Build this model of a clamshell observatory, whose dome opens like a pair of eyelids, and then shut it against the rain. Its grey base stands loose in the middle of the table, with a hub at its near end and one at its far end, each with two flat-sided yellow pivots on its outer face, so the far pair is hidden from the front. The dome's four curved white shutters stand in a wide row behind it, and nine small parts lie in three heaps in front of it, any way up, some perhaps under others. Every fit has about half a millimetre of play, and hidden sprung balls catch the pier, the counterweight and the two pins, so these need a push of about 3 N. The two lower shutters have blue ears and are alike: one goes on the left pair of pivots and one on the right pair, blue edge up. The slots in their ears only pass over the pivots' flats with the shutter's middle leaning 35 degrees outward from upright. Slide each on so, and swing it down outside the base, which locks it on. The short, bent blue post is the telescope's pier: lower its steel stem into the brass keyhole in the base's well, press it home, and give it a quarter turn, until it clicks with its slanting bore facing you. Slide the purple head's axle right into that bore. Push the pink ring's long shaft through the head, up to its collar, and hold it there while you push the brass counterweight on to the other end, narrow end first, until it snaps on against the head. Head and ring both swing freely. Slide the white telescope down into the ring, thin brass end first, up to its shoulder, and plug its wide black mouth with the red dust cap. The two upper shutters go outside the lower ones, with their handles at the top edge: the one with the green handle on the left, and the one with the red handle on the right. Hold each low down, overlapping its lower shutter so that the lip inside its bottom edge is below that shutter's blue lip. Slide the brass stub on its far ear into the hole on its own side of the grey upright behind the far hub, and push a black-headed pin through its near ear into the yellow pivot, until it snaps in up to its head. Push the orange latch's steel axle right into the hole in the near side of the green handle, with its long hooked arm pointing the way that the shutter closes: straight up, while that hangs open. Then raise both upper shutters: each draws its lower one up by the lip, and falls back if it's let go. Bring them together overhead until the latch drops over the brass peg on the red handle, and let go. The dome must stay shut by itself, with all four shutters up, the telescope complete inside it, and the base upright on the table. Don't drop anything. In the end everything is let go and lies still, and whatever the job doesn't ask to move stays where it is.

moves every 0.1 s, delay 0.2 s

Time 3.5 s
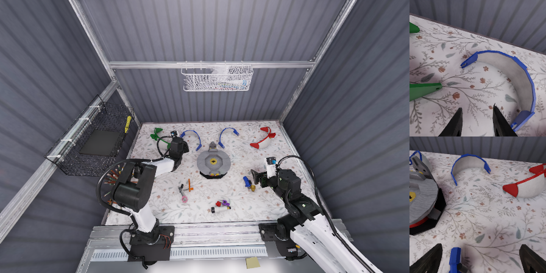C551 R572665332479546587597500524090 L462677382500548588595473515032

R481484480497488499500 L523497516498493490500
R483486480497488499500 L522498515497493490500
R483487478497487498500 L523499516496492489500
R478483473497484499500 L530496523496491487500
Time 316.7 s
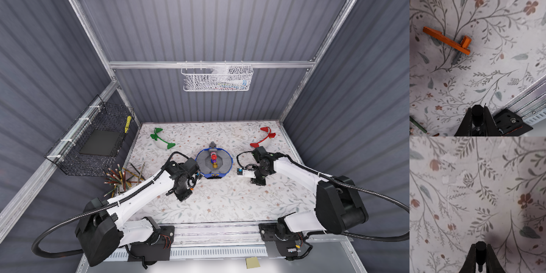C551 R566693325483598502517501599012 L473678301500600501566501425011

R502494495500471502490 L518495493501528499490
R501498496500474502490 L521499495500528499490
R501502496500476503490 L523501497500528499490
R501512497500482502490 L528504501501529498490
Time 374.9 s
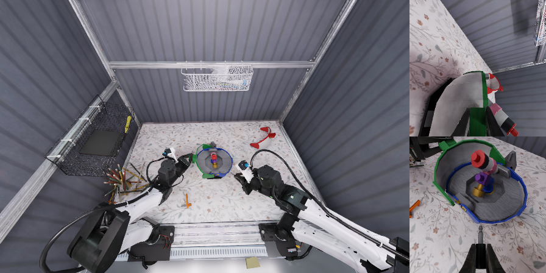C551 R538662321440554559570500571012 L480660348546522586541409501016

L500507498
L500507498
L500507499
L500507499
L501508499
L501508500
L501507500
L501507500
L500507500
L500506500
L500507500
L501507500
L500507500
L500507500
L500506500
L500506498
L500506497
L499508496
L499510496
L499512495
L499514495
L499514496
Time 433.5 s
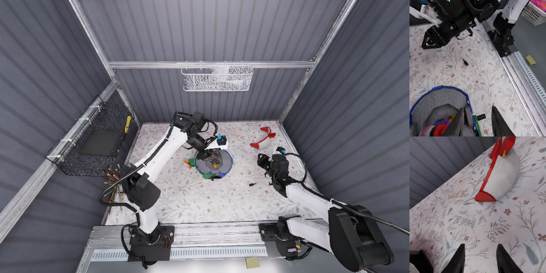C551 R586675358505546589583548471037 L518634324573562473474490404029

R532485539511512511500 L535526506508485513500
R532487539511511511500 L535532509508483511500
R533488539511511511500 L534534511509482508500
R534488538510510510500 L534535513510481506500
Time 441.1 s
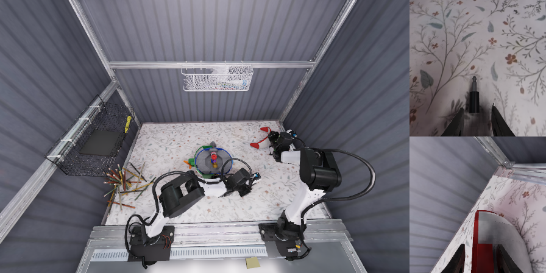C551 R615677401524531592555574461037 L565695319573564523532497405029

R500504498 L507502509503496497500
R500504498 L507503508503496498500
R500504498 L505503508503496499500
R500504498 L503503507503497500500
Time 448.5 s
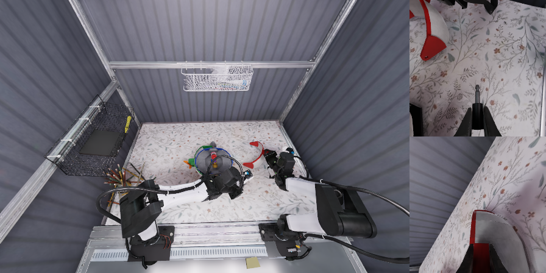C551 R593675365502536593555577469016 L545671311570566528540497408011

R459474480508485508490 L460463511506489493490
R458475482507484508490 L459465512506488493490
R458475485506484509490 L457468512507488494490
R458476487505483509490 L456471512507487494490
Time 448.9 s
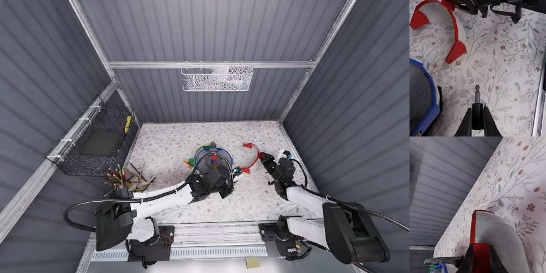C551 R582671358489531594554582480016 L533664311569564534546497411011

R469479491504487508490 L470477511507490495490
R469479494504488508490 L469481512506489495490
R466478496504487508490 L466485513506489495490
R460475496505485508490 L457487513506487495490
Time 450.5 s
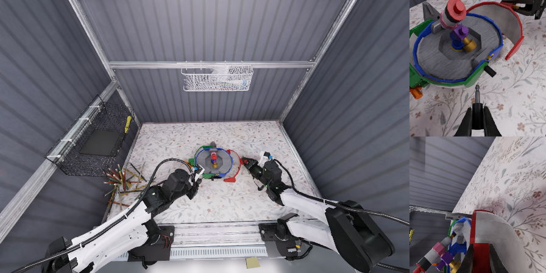C551 R554672350459532585549586491016 L493664314556562555572497430011

R483464508511497507490 L492487513509495495490
R484463508510497507490 L495487512508496495490
R485463508510497507490 L498484511508497495490
R486463508510496507490 L501484510509498495490
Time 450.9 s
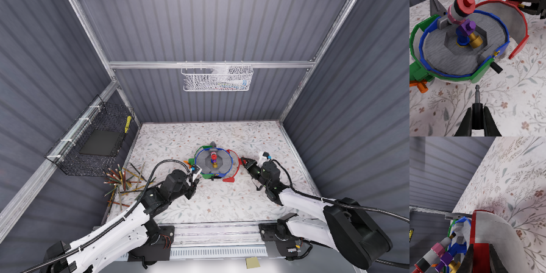C551 R553672350460532586550586491016 L490665314554562557574497433011

R487463508510496507490 L501484510509498495490
R487463508510496507490 L501484510509498495490
R487463508510496507490 L502483511509498495490
R487463508510496507490 L502482511509498495490
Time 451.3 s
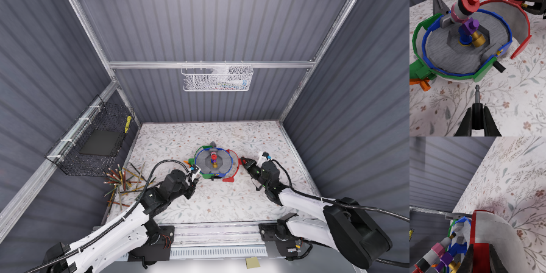C551 R553672350460532586550586491016 L490665315554562557574497433011

R487463508510496507490 L502482511509498495490
R488467506509496507490 L502482511509498495490
R489469505509497507490 L502482511509498495490
R489469505509497507490 L502482511509498495490
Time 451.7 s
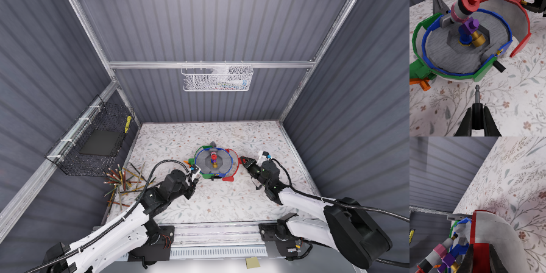C551 R553671350460531586550586491016 L490665315554562557574497433011

R489469505509497507490 L503483510508498495490
R489469505509497507490 L503486508507499496490
R489469505509497507490 L502491507505499498490
R489469504509496507490 L501493506504499498490
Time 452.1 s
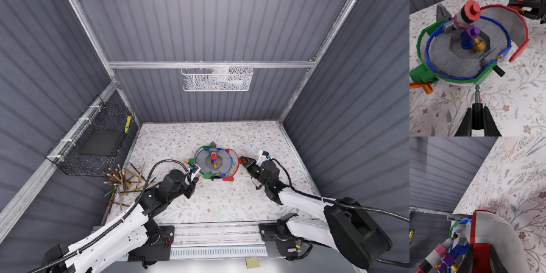C551 R552671350460532586550586491016 L490663315555558559575497434011

R490470504509496507490 L501494505504499499490
R490470504509496507490 L501494505504499499490
R490470504509496507490 L501494505504499499490
R490470504510496507490 L501494505504499499490
R490470504509496507490 L501494505504499499490
R490470504510496507490 L501494504504499499490
R490470504510496507490 L501495504504499499490
R490470504510496507490 L501495503503499499490
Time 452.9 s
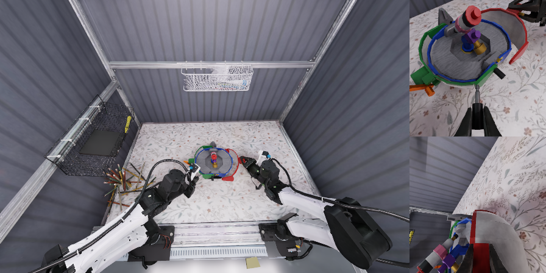C551 R552671351460532586550586491016 L490662316555557560575497434011

R490470504510496507490 L501496503
R490470504510496507490 L502496503
R490470504509496507490 L502496503
R496485502505498503490 L502496502
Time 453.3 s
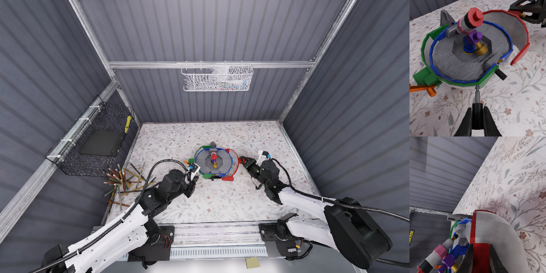C551 R552671351460532586550586491016 L490662317555557561575498434011

R501500499500500499490 L502496502
R502504498499500498490 L502496502
R511515500495502495490 L501496502
R519526501492503492490 L501496502
R521529501491503491490 L502496502
R517521500494502494490 L502496502
R514514498496502495490 L502496502
R515515496496503495490 L501496502
R516516496496505495490 L502496502
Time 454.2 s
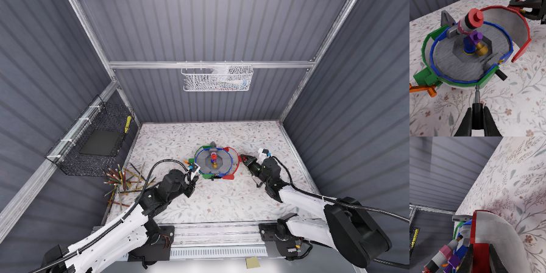C551 R552668352456529585547588495016 L490662317555556562576498434011

R517516497496505495490 L502496502
R517517497495506496490 L502496502
R518519498494506496490 L501496502
R518520498493507496490 L501496502
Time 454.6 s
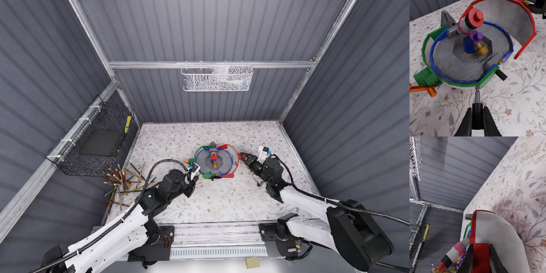C551 R550662352452521585544590502016 L490662317555556562576498435011

R518523499493507495490 L501497502
R519525500492508494490 L501496502
R520529500491508493490 L502497502
R521532501490509493490 L502497501
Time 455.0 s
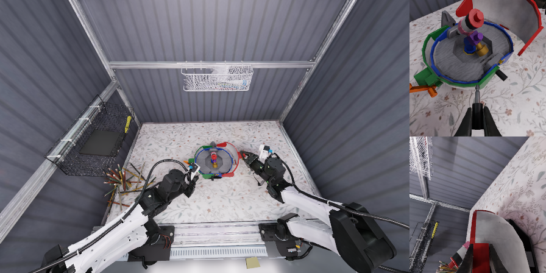C551 R549658352449516584540591507016 L490662317555556562576498435011

R521534501490509493490 L502497501
R521536501489510492490 L501497502
R521536501489510492490 L501497502
R522537501489510492490 L501497501
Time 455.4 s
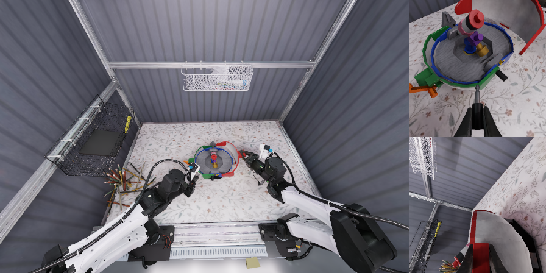C551 R549656352448514584539592509016 L490662317555556562576498435011

R522537501489510492490 L502497501
R522537501489510492490 L502497501
R521538501489510492490 L502497501
R522538501489510492490 L501497501
R520537500489509492490 L501497502
R519538499489509492490 L501497502
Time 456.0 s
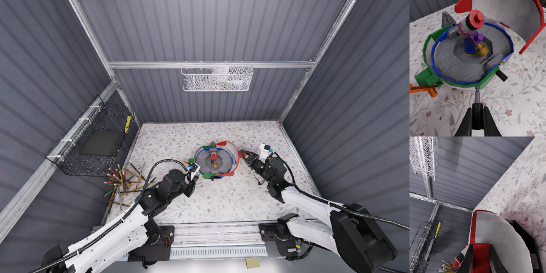C551 R549656352448514584539592509016 L490662317555556562576498435011

R518537499489508492490 L502497501
R518537499489508492490 L502497501
R518537499489508492490 L502497501
R517537499489508492490 L502497501
R517537499489508492490 L502497501
R515537498489507492490 L502497501
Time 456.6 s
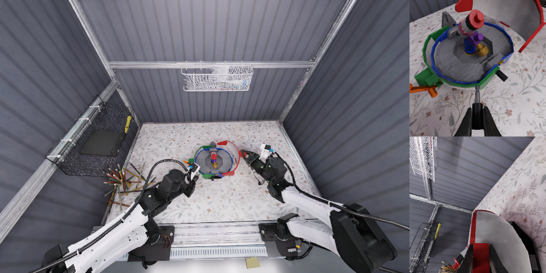C551 R550656352449514585539592509016 L490662317555556562576498435011

R514537497489507492490 L501497502
R513536497489506492490 L501497501
R513536497489506493490 L501497501
R512536496489505493490 L502497501
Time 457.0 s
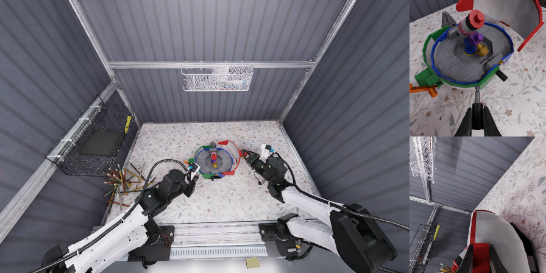C551 R551656353450514586540592508016 L490662317555556562576498435011

R513535496489506493490 L502497501
R513535496489506493490 L502497501
R513535497489506493490 L501497501
R512535496489505493490 L501497502
R512534496490505493490 L501497502
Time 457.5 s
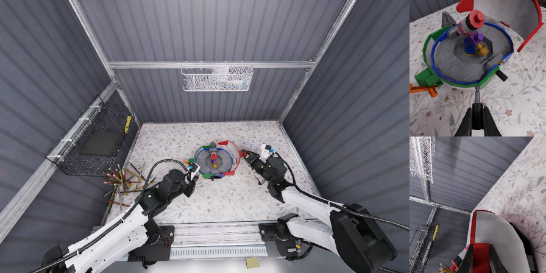C551 R551657353451515586540591507016 L490662317555556562576498435011

R512534497490506493490 L502497501
R511538497489506492490 L502497501
R510542496488507492490 L502497501
R509545496488507491490 L502497501
R507547496487507491490 L502497501
R505546495488507492490 L502497501
R505543495489506492490 L501497502
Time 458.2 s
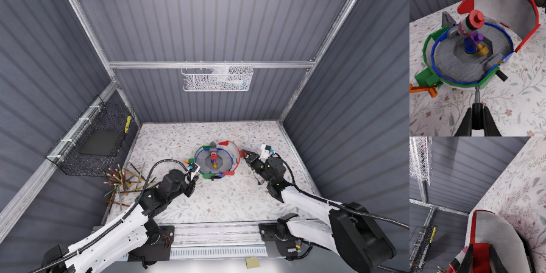C551 R551658353453517587541591505016 L490662317555556562576498435011

R506538495490506493490 L501497501
R508535495491506493490 L501497501
R508530495492506494490 L502497501
R508529495493505495490 L502497501
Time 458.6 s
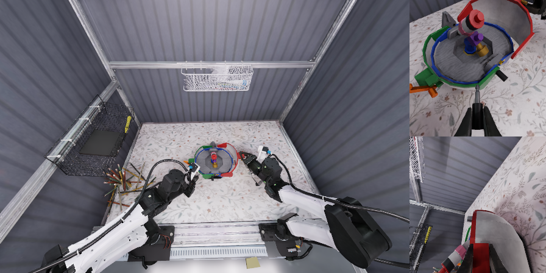C551 R549662353453520586543590502016 L490662317555556562576498435011

R508527495493505495490 L502497501
R508527495493504495490 L502497501
R508527495492504495490 L501497501
R508526495493504496490 L501497502
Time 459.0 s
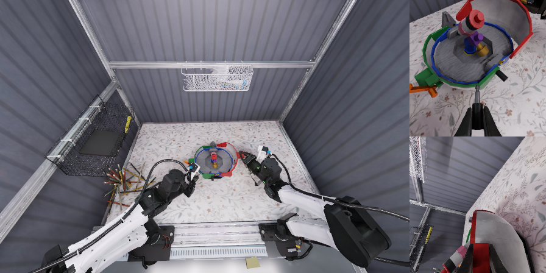C551 R549661353454518587543590504016 L490662317555556562576498435011

R507524495493503496490 L501497501
R506522496494503496490 L501497501
R506523496493503496490 L502498501
R507524495493503496490 L501498501
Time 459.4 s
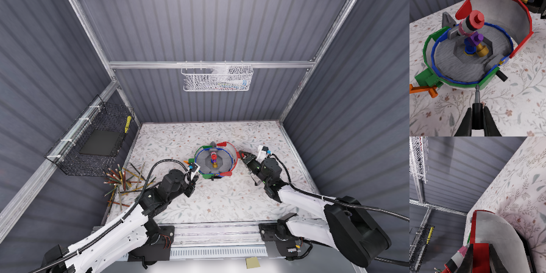C551 R548660353454517587542591505016 L490662317555556562576498435011

R507524495493503496490 L501498501
R507524495493503496490 L501498501
R506525495493503496490 L501498501
R507525495492503495490 L501498501
R507526495492503495490 L501498501
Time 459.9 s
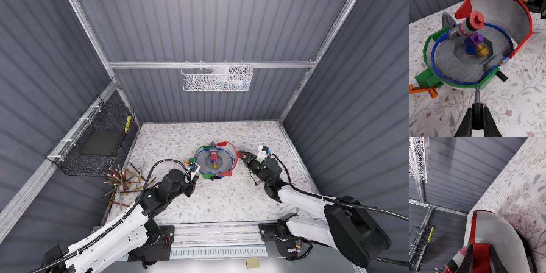C551 R548660353454516587542591505016 L490662317555556562576498435011

R507526495492503495490 L501498501
R507526495492503495490 L501498501
R507526495492503495490
R507526495492503495490
R507526495492503495490
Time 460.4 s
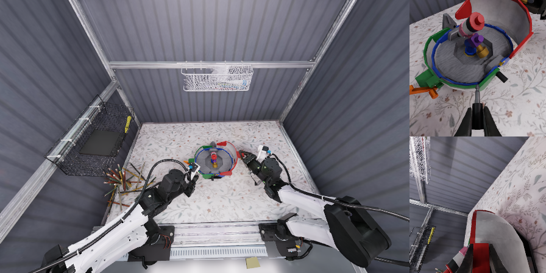C551 R548659353454516587542591505016 L490661317555555563576499435011

R507526495492503495490
R506524496493503496490
R504516497495502497490
R502508499498501498490
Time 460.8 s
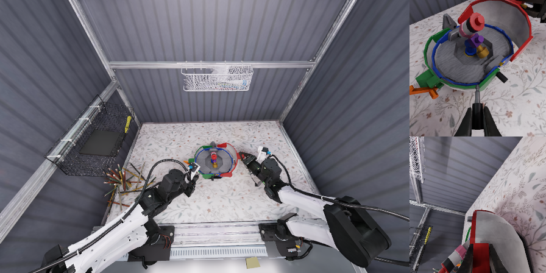C551 R549663352455520587543590502016 L490661317555555563576499435011

R501504500
R500503500
R500503500
R500503500
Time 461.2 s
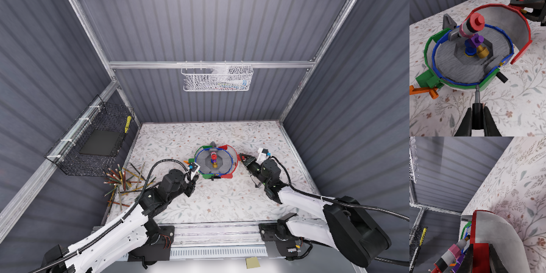C551 R550665352456523587545589499016 L490661317555555563576499435011

R500503500
R500503500
R500503500
R500503500
R500503500
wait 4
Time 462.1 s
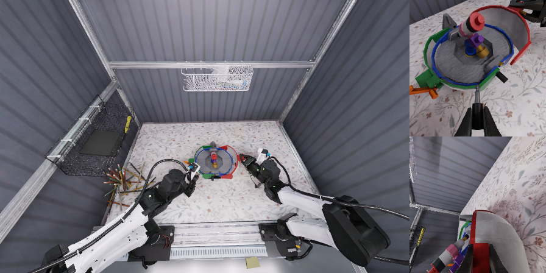C551 R550666352456524587545589498016 L490661317555555563576499435011

R499497500
R498495500501500501490
R497494500
R497492500502499502490
R497491501503499502490
R497489501503499502490
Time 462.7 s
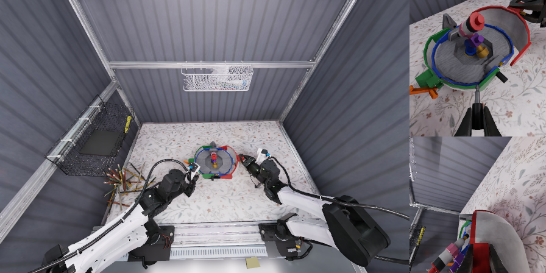C551 R549666352456524587546589498016 L490661317555555563576499435011

R497489501503500502490
R496490501503500502490
R497490502503500502490
R498490502503500503490
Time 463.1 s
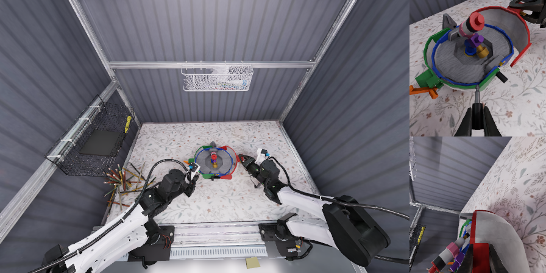C551 R549666351456524586546589499016 L490661317555555563576499435011

R499490503503500503490
R499490502503500503490
R499491502502500502490
R499491502502500502490
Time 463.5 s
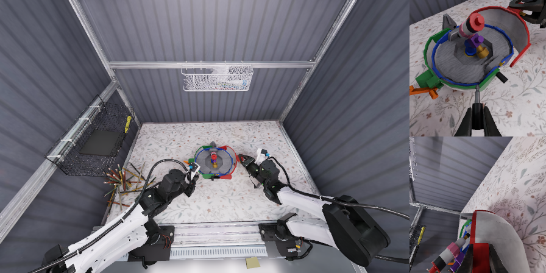C551 R549666351456524587546589499016 L490661317555555563576499435011

R499491502502500502490
R499491502502500502490
R499491502502500502490
R499491502502500502490
R499491502502500502490
R499491502502500502490
R499492502502500502490
R499492502502500502490
R499492502
R499492502
R499492502
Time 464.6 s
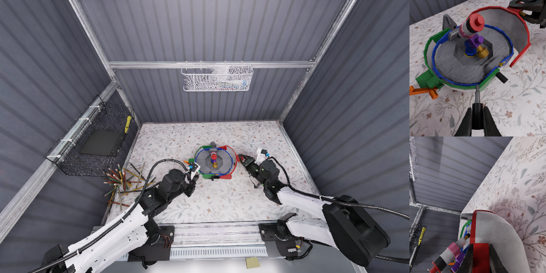C551 R549666351456523587545589499016 L490661317555555563576499435011

R499492502
R499492502
R499493502
R499495501
R499498500
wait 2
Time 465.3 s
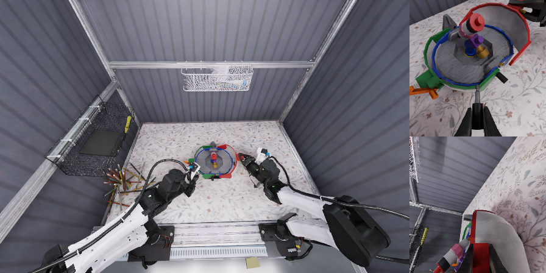C551 R548664352456521587544590500016 L490661317555555563576499435011

R497499500
R495500499501499501490
R493501499
R493502499
R493506499
R494509499
R495509500
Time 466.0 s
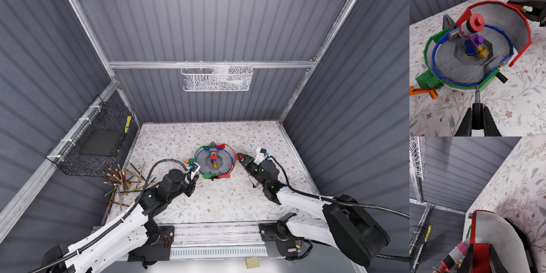C551 R546662351454518587543590503016 L490661317555555563576499435011

R495509501
R495509502
R495509502
R497508502
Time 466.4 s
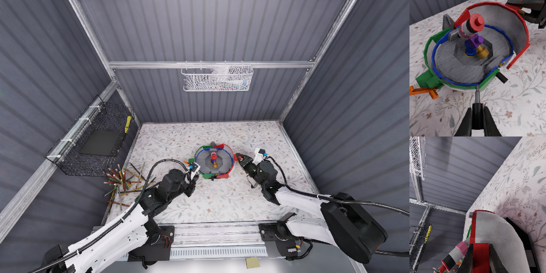C551 R544663351454518587542590503016 L490661317555555563576499435011

R498505502
R499504502
R499504502
R499504502
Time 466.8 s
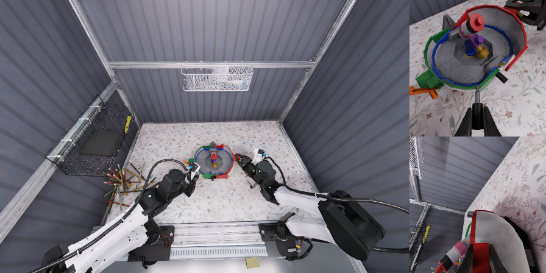C551 R544664351455519587543590502016 L490661317555555563576499435011

R499504502
R499504502
R499503501
R499502500
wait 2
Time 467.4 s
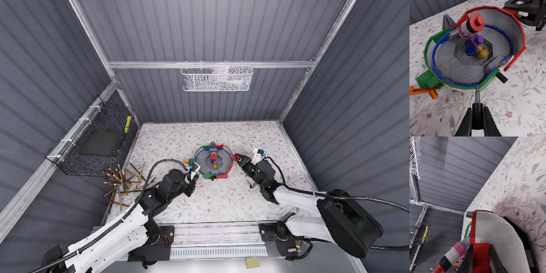C551 R543665351455520587543590502016 L490661317555555563576499435011

R500502500
R500504500
R500503500
R501503500
R501501500
hold
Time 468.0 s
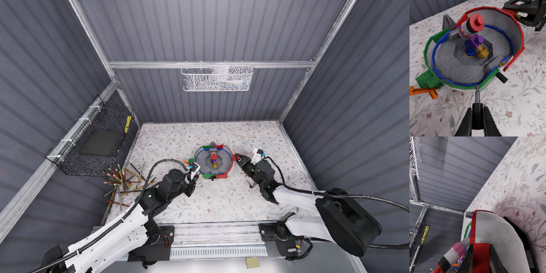C551 R543665352455520587543590502016 L490661317555555563576499435011

R501501501
R501500501
hold
R501500502
R501500502
R500501502
R501501502
R501501502
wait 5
R501501500
R502501498
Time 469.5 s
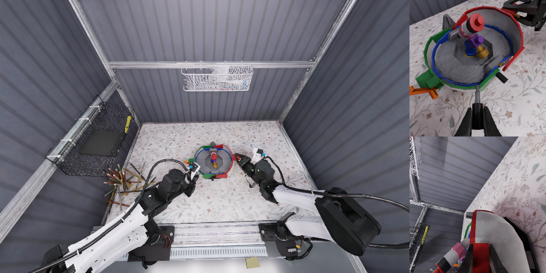C551 R543665352455520587543590502016 L490661317555555563576499435011

R502501498
R503502498
R503502498
R503502498
